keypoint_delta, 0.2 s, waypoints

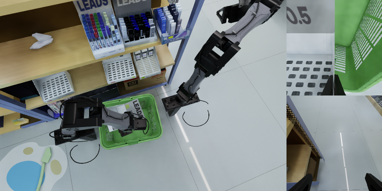R 400 521 626, -24 54 81, 96 -1 30, 92. L -126 915 140, -24 97 8, 37 17 -92, 3. Camera 1168, 0 94 35, 100 0 0

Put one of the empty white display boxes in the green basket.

R500500500 L496553496470490480477495473
